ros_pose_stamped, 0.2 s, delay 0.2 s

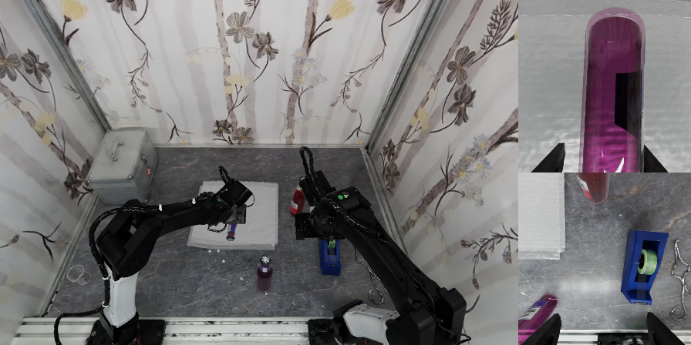R 226 -222 184, 23 0 -97, 2 -100 1, 80. L 373 32 40, 49 -5 -87, -4 -100 3, 65. Camera -125 -56 883, 63 -1 -77, 0 -100 1
right_pose: {position: {x: 0.2257, y: -0.2224, z: 0.1835}, orientation: {x: 0.993, y: 0.011, z: 0.117, w: 0.001}}
right_gripper: {position: 0.0799}
left_pose: {position: {x: 0.3726, y: 0.0323, z: 0.0396}, orientation: {x: 0.967, y: -0.017, z: 0.253, w: 0.020}}
left_gripper: {position: 0.0655}

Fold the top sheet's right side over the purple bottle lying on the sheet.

right_pose: {position: {x: 0.2438, y: -0.1611, z: 0.1492}, orientation: {x: 0.997, y: 0.004, z: 0.082, w: 0.005}}
right_gripper: {position: 0.0795}
left_pose: {position: {x: 0.3460, y: 0.0663, z: 0.0913}, orientation: {x: 0.978, y: -0.021, z: 0.207, w: 0.007}}
left_gripper: {position: 0.0661}
